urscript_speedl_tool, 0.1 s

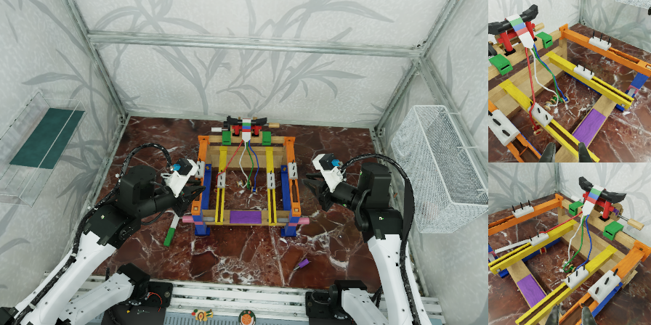R 177 671 411, -68 37 63, 68 0 74, 16. L -119 679 393, 71 42 57, 63 -2 -78, 16. Camera 967, 0 82 57, 100 0 0

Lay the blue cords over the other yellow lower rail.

speedl(in_tool([0.000, 0.000, 0.000, 0.00, 0.00, 0.00]), a=5) # right
rq_move(211) # right
speedl(in_tool([-0.012, 0.052, 0.134, 0.31, -0.20, -0.09]), a=5) # left
rq_move(208) # left
